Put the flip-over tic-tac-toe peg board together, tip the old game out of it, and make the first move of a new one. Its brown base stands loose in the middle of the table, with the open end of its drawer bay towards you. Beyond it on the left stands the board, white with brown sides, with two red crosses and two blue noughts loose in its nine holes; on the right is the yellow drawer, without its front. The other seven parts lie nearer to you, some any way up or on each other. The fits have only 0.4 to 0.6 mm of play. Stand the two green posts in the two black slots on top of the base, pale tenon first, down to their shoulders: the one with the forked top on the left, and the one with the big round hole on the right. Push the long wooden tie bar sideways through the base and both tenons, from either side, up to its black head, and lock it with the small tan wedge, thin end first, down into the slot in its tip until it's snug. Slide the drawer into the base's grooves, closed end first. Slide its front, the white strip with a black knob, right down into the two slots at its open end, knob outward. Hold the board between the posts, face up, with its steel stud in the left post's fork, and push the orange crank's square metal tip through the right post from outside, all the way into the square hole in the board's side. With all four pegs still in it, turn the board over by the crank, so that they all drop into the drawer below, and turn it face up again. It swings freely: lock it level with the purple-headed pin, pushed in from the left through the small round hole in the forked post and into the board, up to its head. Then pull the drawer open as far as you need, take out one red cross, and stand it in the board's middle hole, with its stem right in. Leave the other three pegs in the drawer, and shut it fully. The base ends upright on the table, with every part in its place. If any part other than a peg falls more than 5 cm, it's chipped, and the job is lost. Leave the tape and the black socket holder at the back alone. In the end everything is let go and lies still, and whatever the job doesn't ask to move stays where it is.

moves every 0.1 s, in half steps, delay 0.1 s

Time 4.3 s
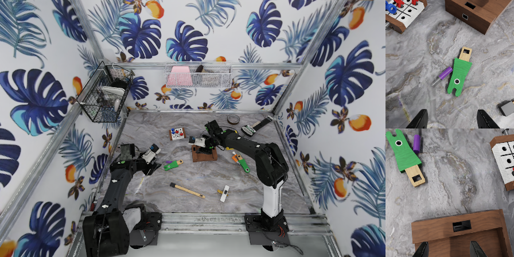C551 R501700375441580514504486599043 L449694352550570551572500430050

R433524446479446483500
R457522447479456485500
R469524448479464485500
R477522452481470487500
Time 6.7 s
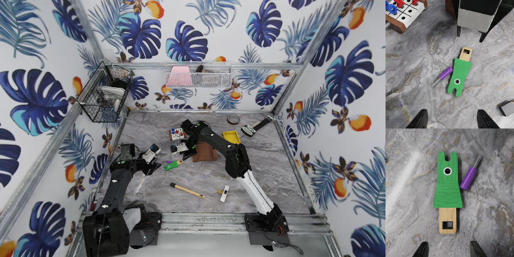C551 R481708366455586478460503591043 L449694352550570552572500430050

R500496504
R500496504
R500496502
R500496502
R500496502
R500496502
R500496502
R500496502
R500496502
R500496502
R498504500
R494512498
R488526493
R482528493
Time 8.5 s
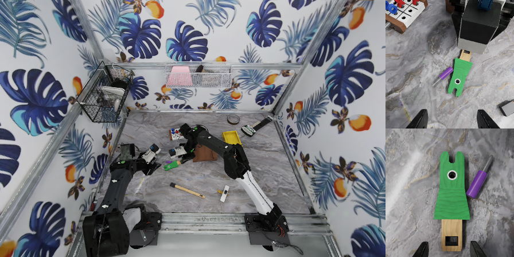C551 R479714363455586477458503591043 L449694352550570552572500431050

R494526502
R494528500
R494530498
R494530498
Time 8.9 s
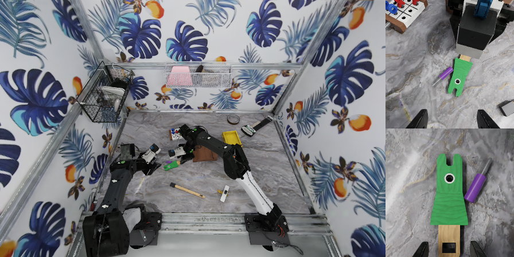C551 R478715363454586478459502591043 L449694352550570552572500431050

R494530500
R498528502
R500526502
R502526502
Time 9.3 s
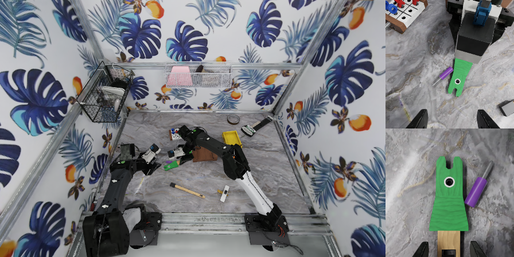C551 R477716363453586478458501591043 L449694352550570552572500431050

R504526502
R504526500
R504526500
R504524500
R504520500
R502512500
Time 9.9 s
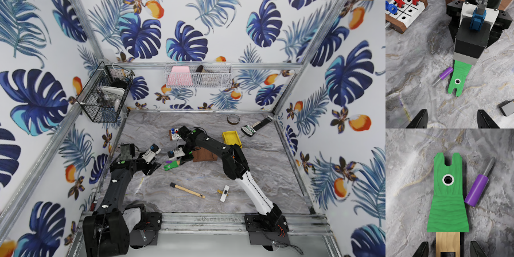C551 R477719363455586478459502591043 L449694352550570552572500431050

hold
R498494500
R498494500
R498494500
R498494502
R498494500
R498494502
R498494502
R498494502
R498494502
R498494502502500502469
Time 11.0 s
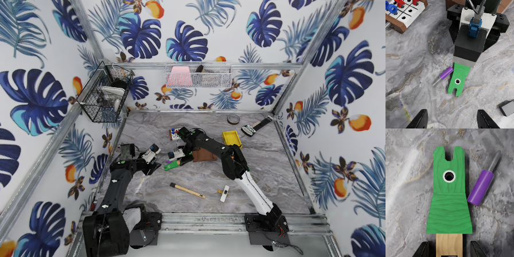C551 R477720363456587478459502591043 L449694352550570552572500431050

R498494502502500502469
R500494502502500502483
R500496502500500502488
R500496500500500502488
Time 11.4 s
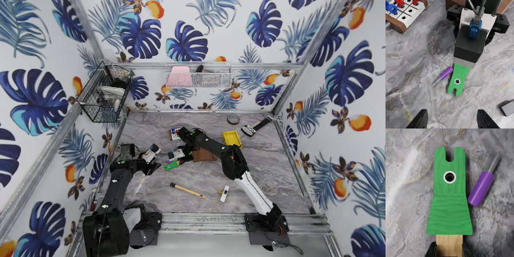C551 R477720363456587478459502591024 L449694352550570552572500431050

R502496500500500500488
R502496500
R502496500
R506492500
R510488503498502500490
R516470499498504502490
R524454494496504506490
R535432480487510511490
R539412478483514519490
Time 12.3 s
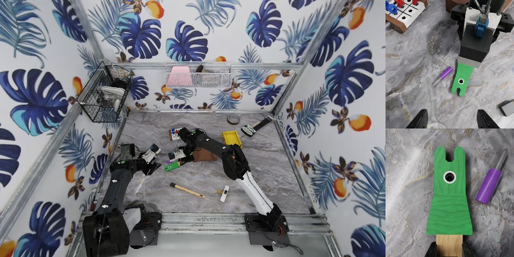C551 R479719361457587477460504591024 L449694352550570552572500431050

R529420486485514521490
R529422482480518529490
R534432472474520534490
R545442459466524536490 L506496498498502494500
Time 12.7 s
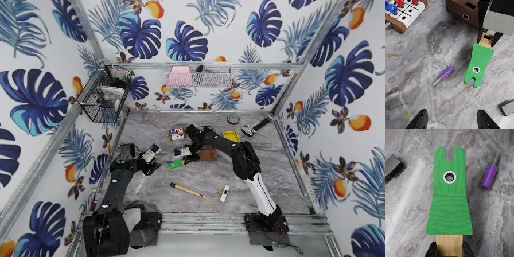C551 R486709358449582474467509594024 L449694352550570552572500431050

R540436466465526542490 L514494497499506490500
R532438472467528546490 L532490494495514480500
R526444472467528546490 L551486489492524469500
R526452472467526546490 L567486486491530459500
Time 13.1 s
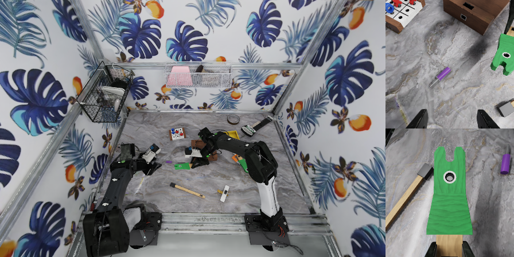C551 R497704351435569469479524595024 L450695352553569549571496429050

R526456474467526546490 L575482487491534453500
R527464478467526548490 L581480485493536451500
R527468480469526548490 L583480487495538450500
R525482484471526546490 L583478489499536448500
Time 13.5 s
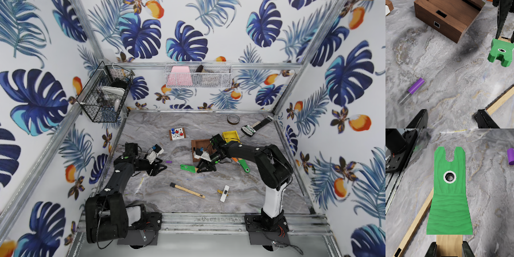C551 R505703345420552469490539592024 L459698350571561535559476423050

R523492487475524547490 L583480489499536446500
R512494497483518539490 L585482485497536446500
R502490506492510534490 L583488481495534448500
R493478518502504528490 L563488484497524458500
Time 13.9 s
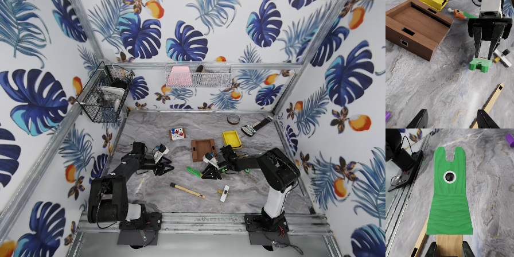C551 R512707340410535475497553585024 L471699349587545520539462416050

R493484516505500520490 L555484487496520464500
R497492510501500512490 L549482491498516468500
R500498506499498508490 L547486489496516472500
R502502502498498506490 L541490487496514474500
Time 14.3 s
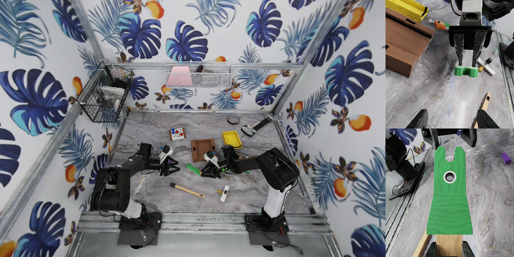C551 R511704342407528477494551586024 L479700348594532512526456414050

R502504500 L533488490495512478500
R502504500 L525488492497510482500
L523488491497510484500
L523492489497510486500
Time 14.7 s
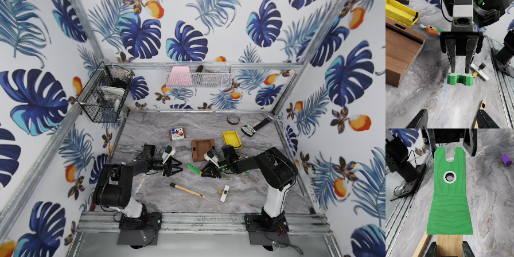C551 R511705342406526476493551586024 L483700348596525508519454414050

L527494486495510486500
L527496486495510488500
L521492489497508488500
L514490493499508490500
